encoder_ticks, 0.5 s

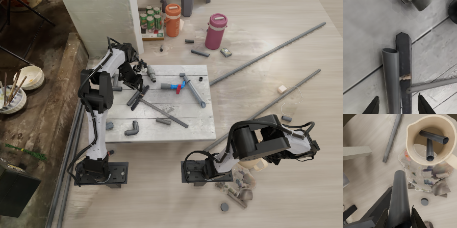R joints -84 94 56 -62 -17 -48, 76 -450 333, 28 19 -94, -55 -77 -32, 28. L joints -12 135 116 -75 16 22, 424 100 332, -11 -25 -96, -53 -80 27, 45. Camera -178 -49 1177, 47 -3 -88, -3 -100 2
1097,3117,2687,1340,1854,1499,28,1917,3581,3365,1193,2233,2303,45

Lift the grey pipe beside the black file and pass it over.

1112,3152,2722,1357,1860,1478,14,1919,3592,3358,1205,2236,2302,44
